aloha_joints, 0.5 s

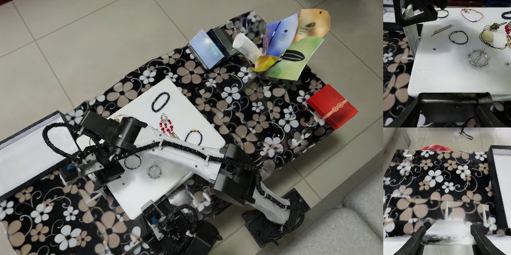R joints 35 133 124 -51 -43 -49, 387 179 155, -9 77 -64, 99 11 -1, 56. L joints -65 63 35 -31 -53 -53, 223 79 133, 85 8 -52, 8 -100 -2, 65. Camera 162 6 837, 28 -19 -94, -55 -83 1
[-1.128, 1.103, 0.603, -0.542, -0.933, -0.927, 0.70, 0.607, 2.328, 2.166, -0.887, -0.742, -0.856, 0.59]

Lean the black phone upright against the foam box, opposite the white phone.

[-1.063, 1.115, 0.575, -0.424, -0.905, -0.845, 0.26, 0.575, 2.306, 2.085, -0.850, -0.763, -0.883, 0.15]
